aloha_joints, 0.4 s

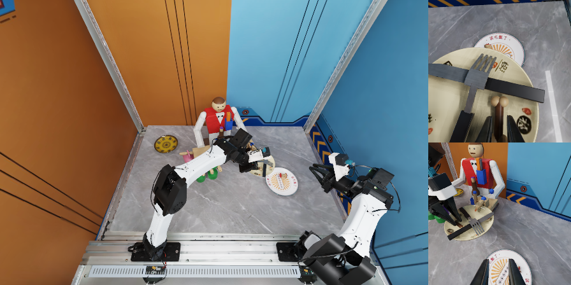R joints -47 58 55 -56 -74 -59, 250 -336 285, 80 55 -25, 57 -82 -1, 21. L joints -46 118 108 -43 27 36, 315 -133 189, 4 -69 -72, -100 0 -6, 17. Camera -123 55 885, 64 1 -77, 0 -100 -1
[-0.811, 2.066, 1.893, -0.752, 0.466, 0.634, 0.18, -0.822, 1.013, 0.955, -0.980, -1.285, -1.032, 0.22]

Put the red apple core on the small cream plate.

[-0.777, 2.004, 1.897, -0.843, 0.484, 0.668, 0.17, -0.822, 1.013, 0.955, -0.980, -1.285, -1.032, 0.22]
